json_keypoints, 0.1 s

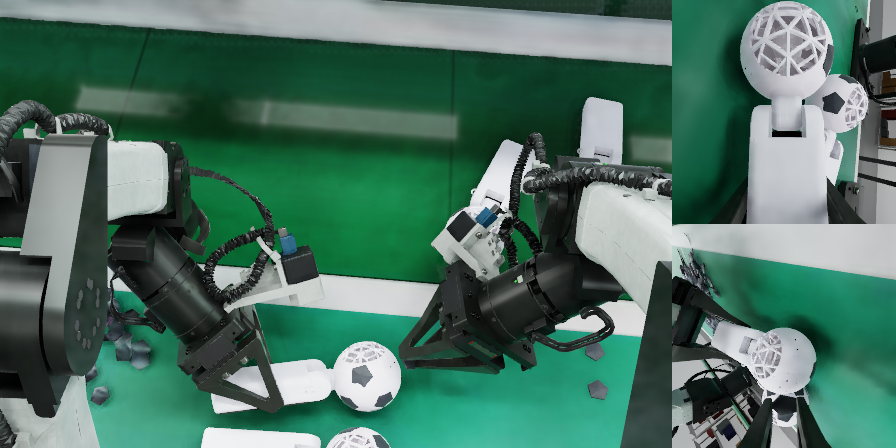R 235 -55 75, -19 70 -69, -3 -70 -71, 17. L 200 81 40, -43 -66 -62, -67 -23 70, 44. Camera -20 -5 709, 52 5 -85, 10 -100 0
{"right": {"points": [258.2, -138.7, 157.2, 235.5, -41.5, 88.1, 234.6, -67.7, 61.6]}, "left": {"points": [251.6, 159.5, 114.5, 179.1, 73.2, 62.5, 221.9, 87.9, 17.5]}}

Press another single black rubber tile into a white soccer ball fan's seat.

{"right": {"points": [258.8, -139.0, 160.2, 235.4, -47.3, 85.7, 235.0, -61.3, 71.4]}, "left": {"points": [253.4, 159.5, 114.0, 195.9, 79.1, 45.2, 209.4, 83.9, 31.2]}}
